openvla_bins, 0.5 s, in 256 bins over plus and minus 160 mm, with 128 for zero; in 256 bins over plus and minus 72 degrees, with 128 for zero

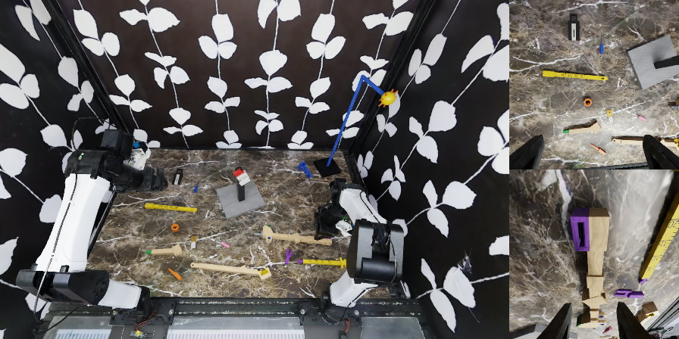R 235 237 873, -29 67 68, -10 69 -72, 43. L -331 50 731, 9 27 96, 100 -6 -8, 93. Camera 892, 1 -64 -77

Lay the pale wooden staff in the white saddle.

125 134 144 132 129 129 115 128 128 128 128 128 128 255
